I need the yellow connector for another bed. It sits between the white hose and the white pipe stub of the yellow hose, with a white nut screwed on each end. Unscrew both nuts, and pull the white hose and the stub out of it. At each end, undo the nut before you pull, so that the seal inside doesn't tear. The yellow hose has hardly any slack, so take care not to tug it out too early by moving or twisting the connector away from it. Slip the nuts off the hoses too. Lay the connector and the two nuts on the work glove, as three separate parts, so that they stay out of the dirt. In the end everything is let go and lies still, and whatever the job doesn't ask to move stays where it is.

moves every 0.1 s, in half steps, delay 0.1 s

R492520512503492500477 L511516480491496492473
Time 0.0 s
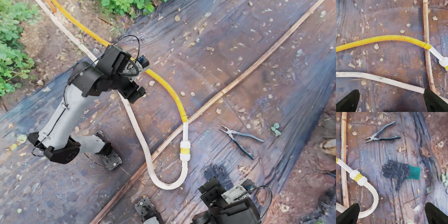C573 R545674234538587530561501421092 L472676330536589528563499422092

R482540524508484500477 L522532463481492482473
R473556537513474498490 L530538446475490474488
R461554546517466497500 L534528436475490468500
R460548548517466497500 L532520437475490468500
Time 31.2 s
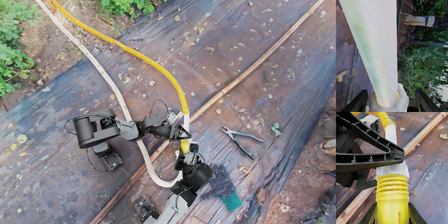C573 R519729276497558581598518491042 L525727287594524476524403494068

hold
L500502500500498500487
L501502499500496500487
L501504499499498501471
L500502500499498501477
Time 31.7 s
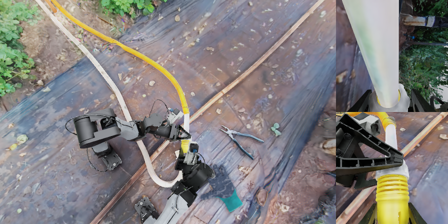C573 R520729276497558582598518491042 L525727287594525477524403494047

L500498497500498500487
L501496496500500500487
L500496497500498500487
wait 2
L499498499500498514490
L499498499502498530490
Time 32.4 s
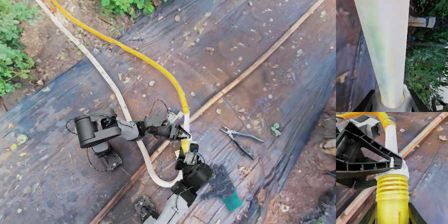C573 R519730276497559581598518491042 L525728287593529477528404496047

R501496501 L500492503505498535490
R503494503 L502490504508498535490
R503496503 L503492506509496537490
R503496503 L502492504509496537490
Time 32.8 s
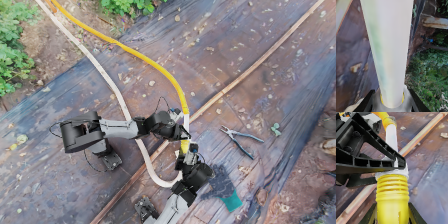C573 R519730276496559581598519491042 L524729287582553478553415495047

R503496503 L500492506509498537490
R503496503 L500492506509498537490
R504498501 L503492506509498537490
R507502498 L504498504508500538490
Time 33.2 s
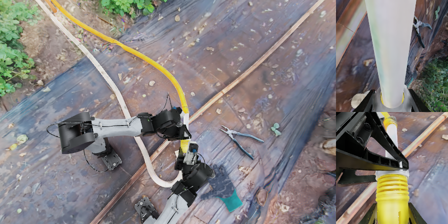C573 R519729276495557582598519493042 L523728288567572482573432494047

R507504496 L506502500505500538490
R506506497 L504502501505500538490
R506504497 L504502501505500541490
R506504497 L504500501505500541490
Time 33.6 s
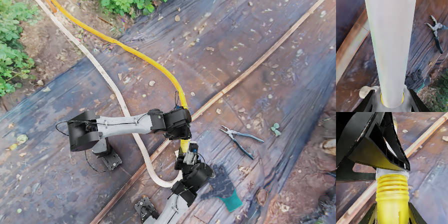C573 R519728276495557582598519493042 L522729288546587484588452493047

R504506496 L506500503505500541490
R503506497 L506500503505500541490
R503506497497502489490 L506500506505498541490
R503506497495502476490 L506500511507496539490
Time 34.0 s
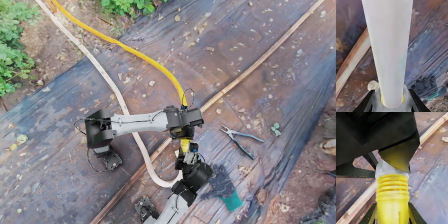C573 R519728277495557582598518493042 L522729288521597486597477492047

R504508496494504466490 L506500514507496539490
R501512490493504463490 L503504514504496542490
R498518487492504462490 L500510514504494545490
R498522484491504463490 L499514516507494545490
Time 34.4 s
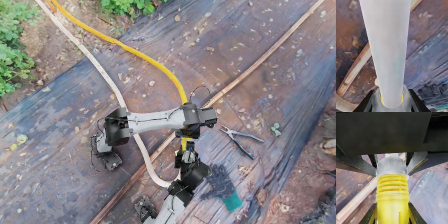C573 R520726278506557582600501492042 L522727290501599487600498491047

R497522483491502475490 L503514520506494528490
R495524485493502487490 L505514521506496514490
R493520487496500496490 L501510525504496507490
R490520488 L499508527503496506490
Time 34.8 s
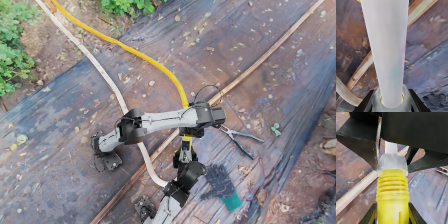C573 R521727278515557581599487491042 L522727292486598489599513492047

R488520486 L499510527502496504490
R488520486 L499510530
R490520488 L501508528
R491516492 L502506527
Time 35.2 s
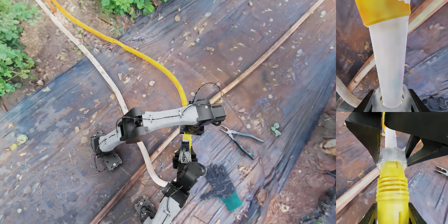C573 R521727277516557581599486491042 L522728295485598490599514494047

R493514493 L503506523
L499510516
L500510514
L499510513
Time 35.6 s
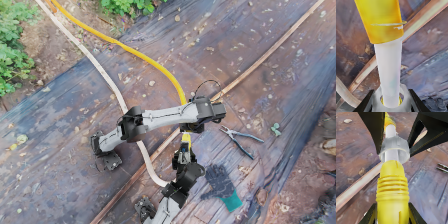C573 R520729276515558580599487491042 L522727296486599490599513493047

L499510513
L499510513
L499510513
L499510510
L499508504
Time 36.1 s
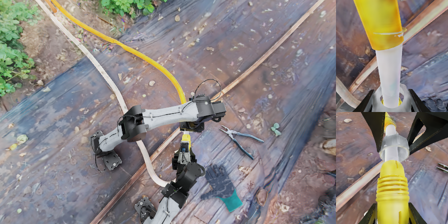C573 R520729276515558580599487491042 L523728298486598490599514494047

L500506500
hold
hold
hold
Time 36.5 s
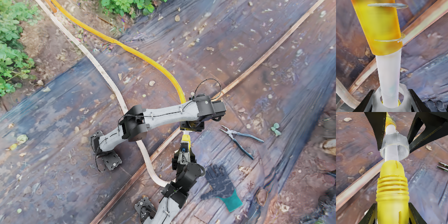C573 R520730276515559580599487491042 L523728298485598490599514494047

hold
L499508499
L499516499
L499514499500500503519
L494514497499500504519
L494514497500500503513
L496510499
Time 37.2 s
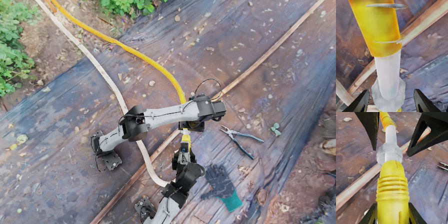C573 R520730276515559580599487491042 L523729298485598490599514494064

L494510497
L491510497
L493506516507500490500
L495500534515498476500
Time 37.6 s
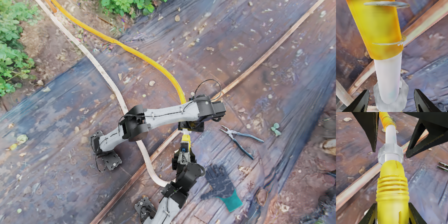C573 R520730276515559580599487491042 L523732298486598490599514494064

L491480547523498464500
L490454557527498457500
L491448541521500470500
L489462523511500486500
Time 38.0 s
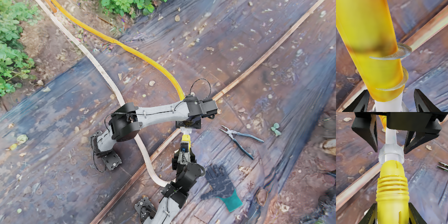C573 R520730276515559580599487491042 L523732305504600501600496496064

L495478509506500494477
L496482504504500496477
L499478504504500493489
L499478504504500493500
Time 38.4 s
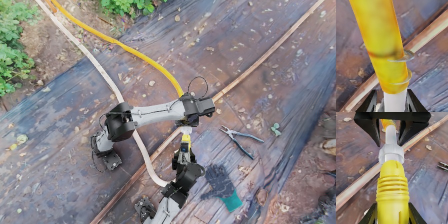C573 R520730276515559580599487491042 L522732306504600502600496495042

L500478503503500494500
L500480503
L501490501501500499467
L501496501501500499467
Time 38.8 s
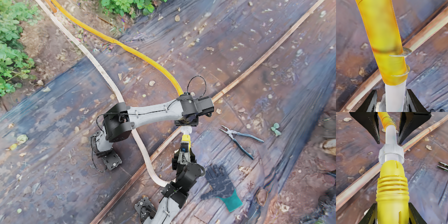C573 R520730276515559580599487491042 L522730306507600503600493495025

L500498500500500500485
L499498501500500500488
L499498501500500500488
L500498503500500500488
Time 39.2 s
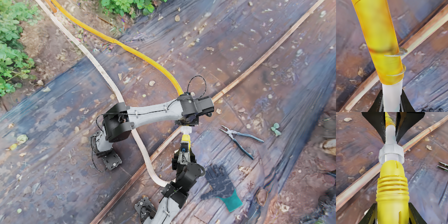C573 R520730276515559580599487491042 L523730306508600503600492495021

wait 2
R501500476 L500498520
R497500451 L502496538
R496502429 L504496554
R498510412 L510498576507500498490
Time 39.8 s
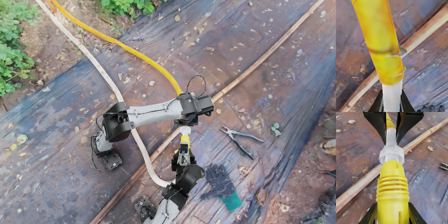C573 R518726273512555582599489494042 L521729304506600496600494495022

R501526426493504496490 L512502586516498498490
R504538443489506497490 L511510602525496499490
R519546454484518502490 L512536592533494503490
R523538470487518505490 L497560541524496515490
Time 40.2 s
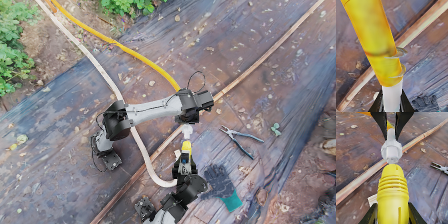C573 R520725266515554583599487490042 L524727310512599496599487496021

R538524475490526504490 L494582489516498521490
R550518476493534507490 L489600465510498524490
R560508477495538509490 L489600459506496522490
R567502479496540507490 L493592452502496521490
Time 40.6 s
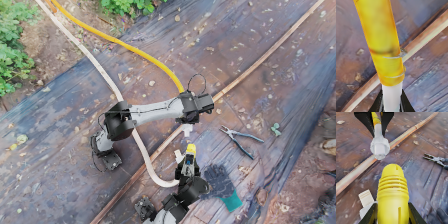C573 R526727264524557579597490478042 L523735308506600504600494496021

R570494476497542506490 L496576455500496517490
R570492473499542504490 L499566455498498514490
R569494466499544504490 L501552462496500510490
R567496462497542506490 L502544466493502507490
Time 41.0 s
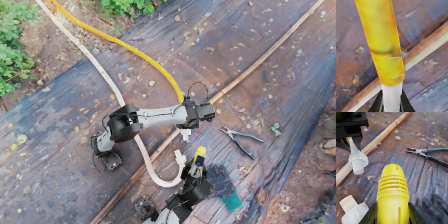C573 R536726261537558573591493460042 L523740306501600508600499498021

R563498455497542506490 L501540467493502507490
R560498452497542506490 L501538467490504507490
R552504445497542506490 L502538466490504507524
R548506441497542506490 L502538466490504507524
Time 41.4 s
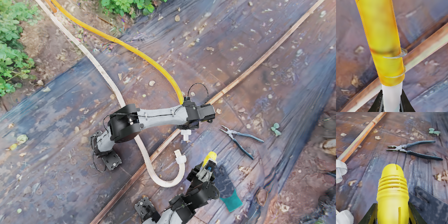C573 R544725256549558565581495442042 L523741305501600508600499499029

R542510435497542506490 L501532473492504506516
R537510433497542506490 L497520492
R529512429496542507490 L494494503
R524514426496542507490 L496472504
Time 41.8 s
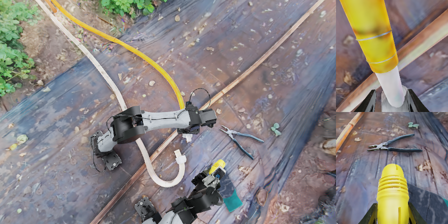C573 R550725248559559555569498427042 L523745301499600504600501496045

R521518426496542507490 L496442504
R514520430496538507490 L502420507
R507526438495532509490 L509414511504498490500
R502528446495526509490 L505416513507498487500
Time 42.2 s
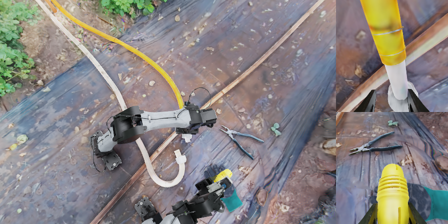C573 R555724240568559544555500416042 L520741299492600501600508496045

R497530453493522507490 L502416513507498484500
R495530459493518507490 L499418513507498484500
R493530461493516507490 L499424516507498484500
R493530463493514507490 L499434516505498486500
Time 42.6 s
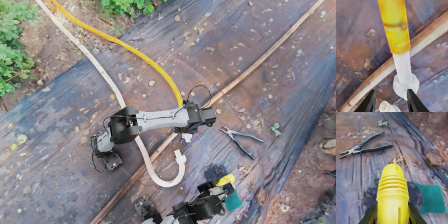C573 R556724236570559539548501412042 L518735299493600502600507496045

R491532466492512509490 L498440517507498487500
R489532468492512509490 L495442517505498489500
R489532468493512507490 L493442516505498489500
R491530469493512507490 L493442516505498489500
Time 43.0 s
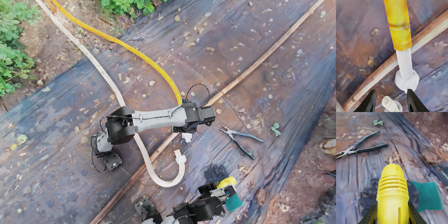C573 R557724235571560537545501411042 L517732299494600502600506496045

R489530471493510507490 L495448514505500489500
R489528473493508507490 L498454514505500489500
R488528475492506506490 L498460514504500490500
R488528478492506506490 L498462514505500491500
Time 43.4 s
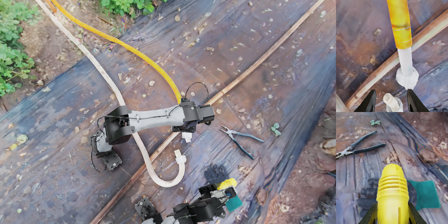C573 R557724234572560535543501410042 L516730299495600502600505496045

R487528479492506506490 L499464513505500491500
R487528479492506506490 L499464513505500491500
R490522482493504504490 L499468513504500493500
R494512489 L499480510
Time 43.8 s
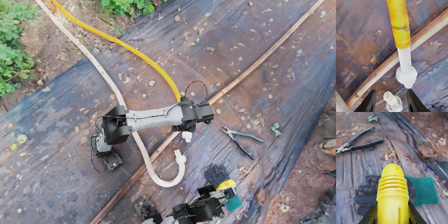C573 R556727232571562532541500409042 L516726300498600503600502497045

R497504494 L502492507
L504496504
L506496503
L504496501
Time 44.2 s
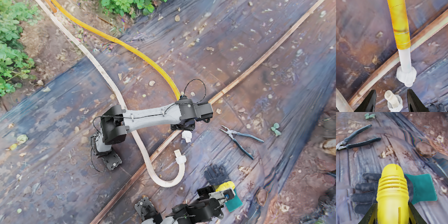C573 R556727231571563531540500409042 L516726301498600504600502496045

L504498501
hold
hold
R510520504503500494490
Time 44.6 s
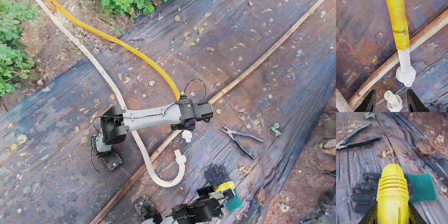C573 R555728231571563531541499409042 L516725301499600504600501496045

R516534507504500490490
R516548507504502493490
R506540503
R504532501
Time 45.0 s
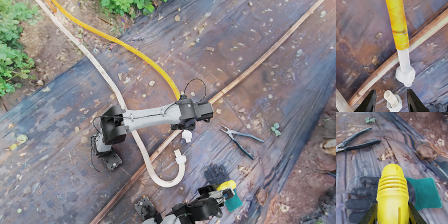C573 R558733232575558532540499409042 L516725301499600504600501496045

R506524503503500497490
R506526503
R500530500
R500522503
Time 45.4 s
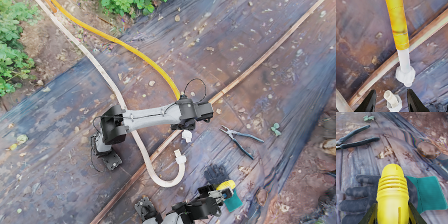C573 R558736232576557533540499408042 L516725301499600504600501496045

R502518504
R502518504
R500522503
R500518503
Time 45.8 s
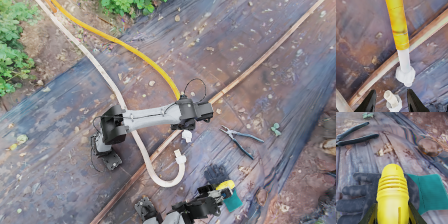C573 R558739232576556533540499408042 L516725301499600504600501496045

R500510503
R500506503
R500504503
R500504503
R500504503501500501516
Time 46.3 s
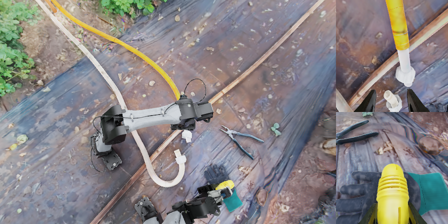C573 R558740232576557533540499408042 L516725301499600504600501496045

R500504503501500501516
R500504503501500501511
hold
hold
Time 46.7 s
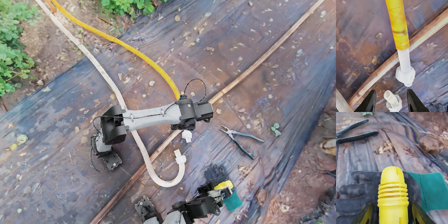C573 R559740232576557532540499408056 L516725301499600504600501496045

hold
hold
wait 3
R500490500 L486484500504506498540
R500482500 L475468501507514496540
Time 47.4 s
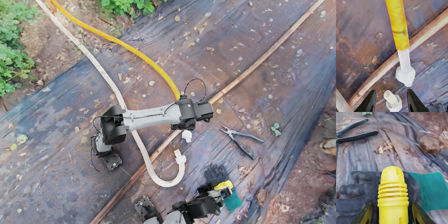C573 R558740232575557532540499408056 L516725301499600504600501496066

R501468501 L455446504511524494525
R509448503503500494500 L439430506515530493507
R516440507504500490500 L438438507515530495500
R517412517503498489500 L428436520518534498500
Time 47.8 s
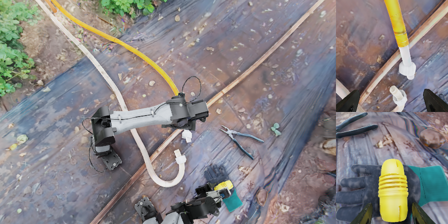C573 R556739231573560532540499408056 L511714302507599510599495485091

R510392524500496492500 L416436530520540500500
R507392537496488493500 L416438542521540498500
R507404545490480493500 L422440544521540498500
R501430542486478498500 L430454541518538501500
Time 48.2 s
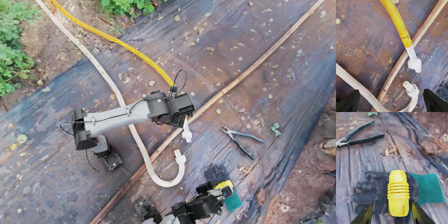C573 R555728235569564534545499411056 L500702307514597518595492468091

R494448544482474499500 L433464541516540504500
R491456550480472498500 L433466541516540504500
R491462550480472498500 L436466538516538504500
R490470548479472499500 L437462534516540501500
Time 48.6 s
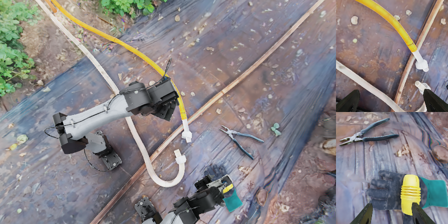C573 R551725242560571537557494418056 L491693316520595524588493454091

R488472550477472501500 L440462534514542502500
R490472548479472499500 L444464530513540501500
R488472550480472500500 L450458529513542498500
R488474550479472502500 L453450529513544495500
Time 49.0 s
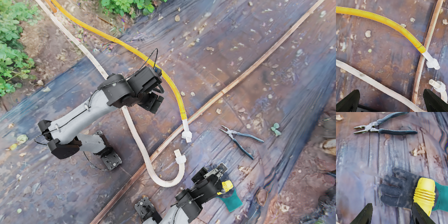C573 R547725249551578536568489428056 L481687323524593528581497441091

R488474550480472500500 L457444528514544494500
R486474558479468502500 L462444525514544491500
R480476564475464503500 L465448522514544491500
R478478573473460505513 L482464508510534493500
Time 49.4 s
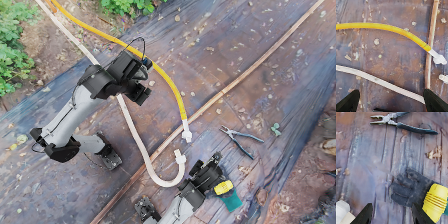C573 R542725257539586533580486441056 L473679331530590530572499430091

R476478574473458505513 L497480494506526494500
R475482573475458506507 L507490487501518496500
R475486573475458506500 L504492490500512497500
R475494573473456508500 L503492491501508496500
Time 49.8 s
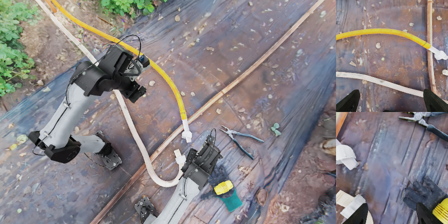C573 R537725268524594524591486462069 L472677331533590529565501424091

R473498574475456509500 L504494493500506494500
R472504573476456510500 L501496493
R472506573476454510500 L501498496
R481500551486466506500
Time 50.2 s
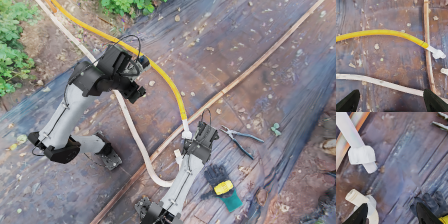C573 R532729278512599511598490483069 L472676330536589529563500422091

R483500550489468506500
R481498546487470507500
R480502550489470509500 L500504500
R482502536493476507500 L497504500
